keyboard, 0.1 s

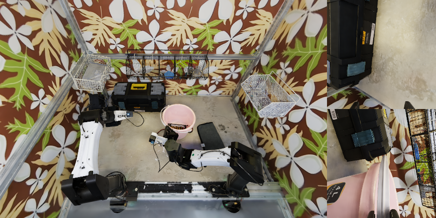R 24 680 401, -17 15 98, 23 -96 18, 12. L -247 613 442, 20 78 59, 12 58 -80, 44. Camera 882, 0 78 63, 100 0 0

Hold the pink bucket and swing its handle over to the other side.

R> a1 f8 s1 i2 l2 x4 L> d1
